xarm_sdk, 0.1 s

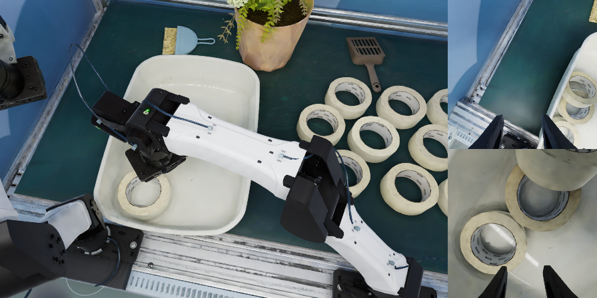R 156 191 114, 17 17 -97, 69 -72 -1, 37. L 189 420 262, 43 23 -87, 49 -87 1, 42. Camera -117 -1 746, 47 9 -88, 19 -98 0
right.set_servo_cartesian([155.6, 190.6, 113.8, -179.4, -13.9, 43.9])
right.set_gripper_position(337)
left.set_servo_cartesian([188.7, 420.2, 261.6, 179.5, -29.2, 29.3])
left.set_gripper_position(382)

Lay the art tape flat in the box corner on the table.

right.set_servo_cartesian([156.5, 201.3, 106.7, -180.0, -16.7, 41.9])
right.set_gripper_position(347)
left.set_servo_cartesian([188.8, 420.0, 261.5, 179.5, -29.2, 29.3])
left.set_gripper_position(379)
